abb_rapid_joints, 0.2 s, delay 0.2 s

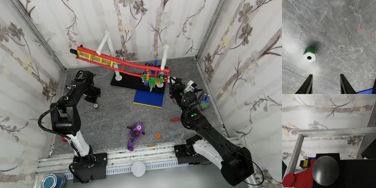R joints 21 50 29 23 9 92, 330 -206 292, 98 21 1, 0 3 -100, 19. L joints -5 109 82 -56 6 -67, 377 263 81, 12 -9 -99, 87 -47 15, 43. Camera -129 -4 961, 50 -3 -86, -10 -99 -2
T_ROB_R: MoveAbsJ [20.7,49.8,29.1,22.7,8.5,91.9], vmax, fine, tool0;
T_ROB_R: g_MoveTo 19.4;
T_ROB_L: MoveAbsJ [-4.8,108.6,82.3,-55.7,5.8,-67.5], vmax, fine, tool0;
T_ROB_L: g_MoveTo 43.3;

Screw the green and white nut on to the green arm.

T_ROB_R: g_MoveTo 3.9;
T_ROB_L: MoveAbsJ [-3.7,112.1,84.5,-62.1,1.3,-65.3], vmax, fine, tool0;
T_ROB_L: g_MoveTo 44.4;
